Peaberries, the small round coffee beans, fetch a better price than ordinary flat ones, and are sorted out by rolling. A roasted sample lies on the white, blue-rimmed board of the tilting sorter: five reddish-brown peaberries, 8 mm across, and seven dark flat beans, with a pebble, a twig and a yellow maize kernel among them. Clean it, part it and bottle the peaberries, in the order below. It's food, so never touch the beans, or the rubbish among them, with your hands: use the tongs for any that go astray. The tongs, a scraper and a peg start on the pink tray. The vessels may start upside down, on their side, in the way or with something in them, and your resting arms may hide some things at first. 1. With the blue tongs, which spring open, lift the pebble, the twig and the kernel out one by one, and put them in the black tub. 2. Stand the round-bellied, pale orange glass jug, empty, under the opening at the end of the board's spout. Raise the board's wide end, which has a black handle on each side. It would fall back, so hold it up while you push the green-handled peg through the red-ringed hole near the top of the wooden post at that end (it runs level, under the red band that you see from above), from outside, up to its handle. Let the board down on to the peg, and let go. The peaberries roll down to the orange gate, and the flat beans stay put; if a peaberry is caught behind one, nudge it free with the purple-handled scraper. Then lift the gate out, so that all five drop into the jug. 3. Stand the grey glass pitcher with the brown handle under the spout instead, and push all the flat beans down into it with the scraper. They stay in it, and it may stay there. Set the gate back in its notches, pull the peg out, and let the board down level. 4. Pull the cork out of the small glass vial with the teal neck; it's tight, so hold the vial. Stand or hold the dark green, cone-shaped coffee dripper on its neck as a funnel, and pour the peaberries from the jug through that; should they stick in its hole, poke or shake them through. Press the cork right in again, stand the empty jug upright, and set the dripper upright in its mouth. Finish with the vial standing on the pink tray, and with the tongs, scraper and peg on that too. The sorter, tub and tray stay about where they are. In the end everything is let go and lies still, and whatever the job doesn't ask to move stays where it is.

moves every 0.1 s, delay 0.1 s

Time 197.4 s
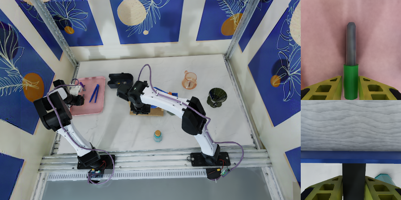C559 R474701350500599516600501493020 L368731386503593538600500491016

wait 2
R501500501500501500540 L500501499499500500540
R500500501500501500540 L500501499499500500540
R499500498498500501540 L500500499500500500528
R496501494496500503522 L501497500
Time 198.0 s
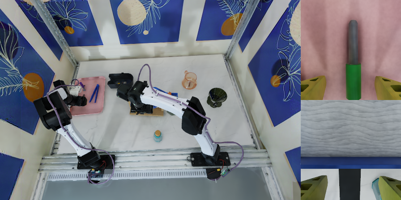C559 R475701352503598521600499493062 L367732386503593537600500492055

R496501493495500503513 L501497501
R496501493495500503500 L502497501
R496501493495500503500 L502497501
R496501493496499503500 L502497501
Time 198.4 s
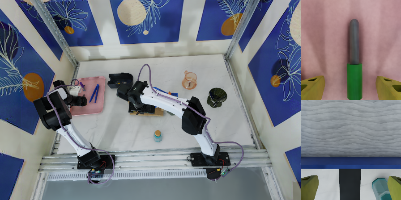C559 R475701352502598520600499493079 L367732386503593537600500492056

R497501495497500502500 L502497501
R498500497 L501497500
L501497500
R500489498 L500487496
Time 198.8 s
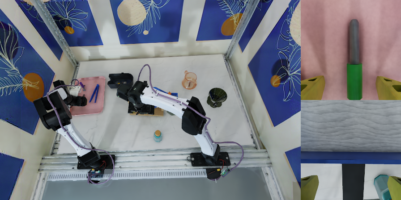C559 R474701351501599517600501493079 L367732386503593537600500492056

R500478497 L500477492
R505460494502495508500 L504458478500502500500
R512448492504490514500 L507443465500504500500
R525449488500480516500 L525444452499512500500
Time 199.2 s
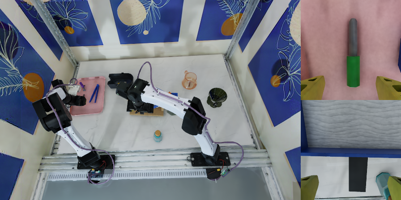C559 R473696350497598517600504494079 L367726383502593538600501492056

R529445490498471520500 L545455444498519499500
R532454494499466522500 L564471441495526497500
R532467492501462521500 L574480442494530496500
R529480486505459522500 L580482448495533496500
